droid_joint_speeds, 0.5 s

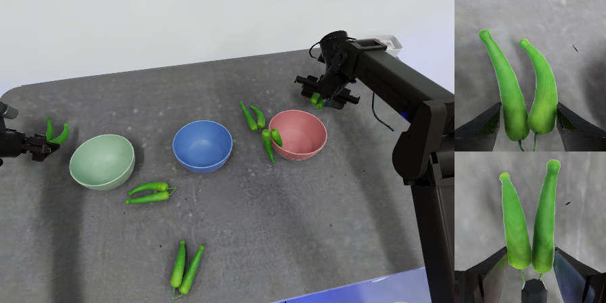R joints -1 147 135 -53 4 31, 592 -325 52, 40 -7 -91, -52 -84 -16, 41. L joints 20 139 120 -42 32 37, 567 410 54, 52 -36 -77, -45 -88 11, 47. Camera 75 35 607, 57 -11 -81, -18 -98 0

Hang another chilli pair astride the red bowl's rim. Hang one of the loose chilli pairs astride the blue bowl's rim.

[-0.04, -0.73, -0.62, -0.43, -0.45, 0.53, 1.00, -0.32, -0.42, -0.11, -0.52, 0.01, -0.84, 0.96]
